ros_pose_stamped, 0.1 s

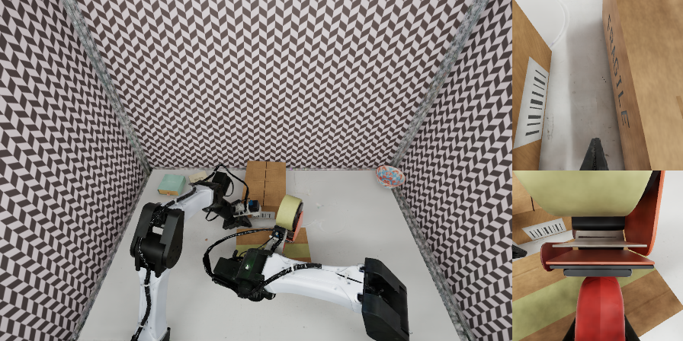R 238 -15 159, 71 -32 -63, -40 -92 1, 27. L 399 79 66, -5 -67 -74, -100 8 -1, 0. Camera -91 28 856, 70 3 -72, 2 -100 -1
right_pose: {position: {x: 0.2384, y: -0.0154, z: 0.1594}, orientation: {x: 0.884, y: -0.184, z: 0.419, w: 0.091}}
right_gripper: {position: 0.0267}
left_pose: {position: {x: 0.3993, y: 0.0786, z: 0.0655}, orientation: {x: 0.632, y: -0.687, z: 0.245, w: 0.260}}
left_gripper: {position: 0.0000}

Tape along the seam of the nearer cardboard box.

right_pose: {position: {x: 0.2454, y: -0.0168, z: 0.1683}, orientation: {x: 0.869, y: -0.180, z: 0.452, w: 0.091}}
right_gripper: {position: 0.0000}
left_gripper: {position: 0.0006}
